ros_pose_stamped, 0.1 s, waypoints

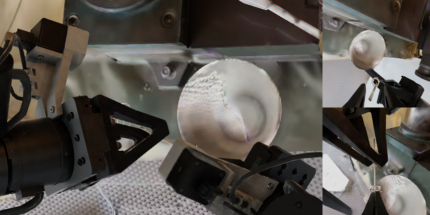R 191 13 123, 47 82 -32, 87 -50 0, 2. L 213 58 159, 25 -54 -80, 20 -78 59, 29. Camera 151 -200 722, 14 39 -91, 6 -92 -39
right_pose: {position: {x: 0.1913, y: 0.0129, z: 0.1227}, orientation: {x: -0.704, y: -0.406, z: -0.505, w: 0.292}}
right_gripper: {position: 0.0019}
left_pose: {position: {x: 0.2129, y: 0.0577, z: 0.1587}, orientation: {x: 0.939, y: 0.135, z: 0.092, w: 0.302}}
left_gripper: {position: 0.0294}

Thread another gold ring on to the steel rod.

right_pose: {position: {x: 0.1913, y: 0.0119, z: 0.1223}, orientation: {x: -0.705, y: -0.399, z: -0.507, w: 0.293}}
right_gripper: {position: 0.0000}
left_pose: {position: {x: 0.2176, y: 0.0658, z: 0.1678}, orientation: {x: 0.939, y: 0.138, z: 0.091, w: 0.301}}
left_gripper: {position: 0.0292}
